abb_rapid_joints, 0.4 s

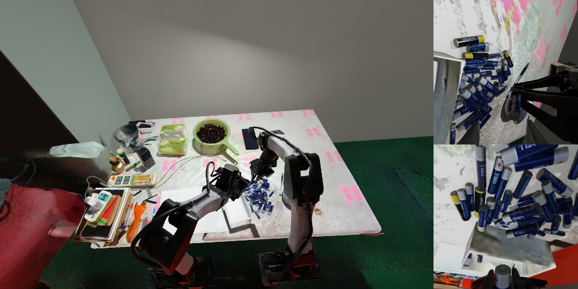R joints 5 121 96 -78 -18 55, 344 -113 106, -24 31 -92, -79 -62 0, 14. L joints -34 88 43 3 13 -76, 310 -59 131, 47 -59 -65, 38 -53 76, 40. Camera -110 64 904, 65 -1 -76, -5 -100 -3
T_ROB_R: MoveAbsJ [5.1,121.4,95.6,-77.9,-18.5,55.1], vmax, fine, tool0;
T_ROB_R: g_MoveTo 13.7;
T_ROB_L: MoveAbsJ [-34.4,88.1,42.9,2.6,13.5,-76.4], vmax, fine, tool0;
T_ROB_L: g_MoveTo 40.2;

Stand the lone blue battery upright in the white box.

T_ROB_R: MoveAbsJ [5.2,121.9,95.3,-77.9,-17.6,55.4], vmax, fine, tool0;
T_ROB_R: g_MoveTo 0.0;
T_ROB_L: MoveAbsJ [-34.5,87.6,42.7,2.7,13.9,-77.7], vmax, fine, tool0;
T_ROB_L: g_MoveTo 40.5;
